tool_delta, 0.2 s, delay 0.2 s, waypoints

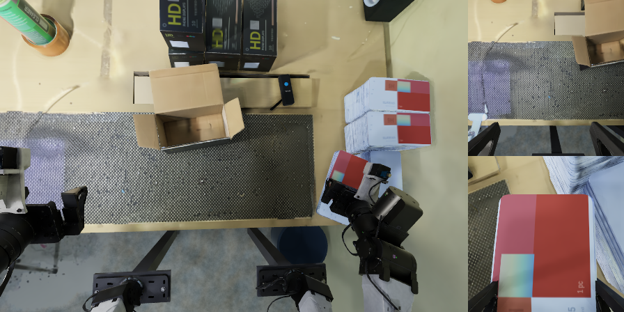R 353 643 -24, 15 86 50, 93 5 -35, 89. L -269 463 -24, -1 89 47, 100 0 1, 95. Camera 769, 9 99 9, 100 -9 0

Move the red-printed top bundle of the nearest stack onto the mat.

R485457530484510535459
